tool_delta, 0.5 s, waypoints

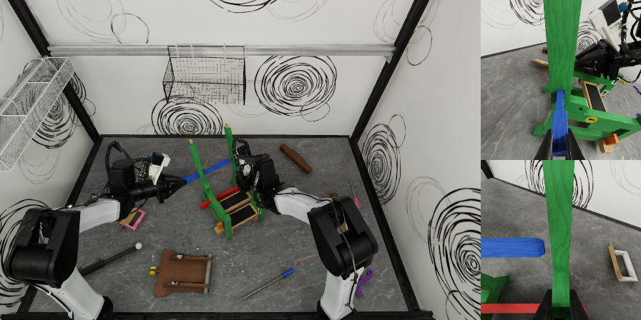R 8 763 582, -45 50 74, 85 0 52, 14. L -184 737 519, 86 25 44, 50 -32 -80, 14. Camera 897, 1 77 64, 100 -1 0

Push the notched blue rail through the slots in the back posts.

R500500500500500500494 L504498506500501500486
